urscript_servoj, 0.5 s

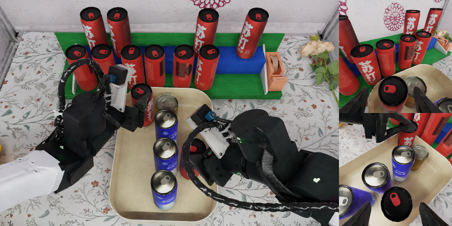R joints 45 62 45 -24 -3 -2, 223 -62 179, 50 57 -65, 75 -66 0, 67. L joints -33 83 36 31 -6 -2, 369 84 176, 86 -43 -27, -45 -89 0, 66. Camera -5 8 700, 52 -1 -86, 0 -100 1
servoj([0.7838, 1.0876, 0.7839, -0.4177, -0.0596, -0.0298]) # right
rq_move(65) # right
servoj([-0.5706, 1.4566, 0.6234, 0.5475, -0.1071, -0.0434]) # left
rq_move(66) # left

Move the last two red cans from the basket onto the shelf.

servoj([0.7869, 1.0773, 0.7791, -0.4067, -0.0373, -0.0171]) # right
rq_move(67) # right
servoj([-0.5723, 1.4574, 0.6256, 0.5482, -0.1085, -0.0421]) # left
